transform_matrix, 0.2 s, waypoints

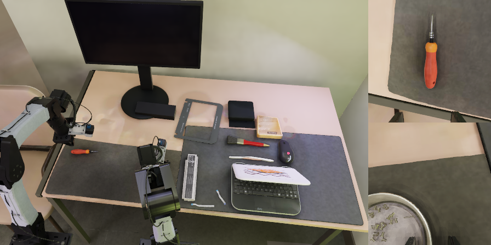R 340 -165 22, 65 -11 -75, -18 -98 -1, 30. L 371 198 118, 15 -4 -99, -98 -12 -14, 41. Camera -288 -311 1076, 63 5 -77, 7 -100 0
right matrix: 0.740 -0.179 0.648 0.340 -0.138 -0.984 -0.113 -0.165 0.658 -0.006 -0.753 0.022; gripper: 0.030
left matrix: 0.113 -0.983 0.145 0.371 -0.992 -0.120 -0.041 0.198 0.058 -0.140 -0.989 0.118; gripper: 0.041

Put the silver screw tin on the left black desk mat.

right matrix: 0.696 -0.175 0.696 0.346 -0.158 -0.983 -0.089 -0.162 0.700 -0.048 -0.712 0.044
left matrix: 0.116 -0.983 0.146 0.371 -0.992 -0.123 -0.041 0.198 0.059 -0.140 -0.988 0.118; gripper: 0.042
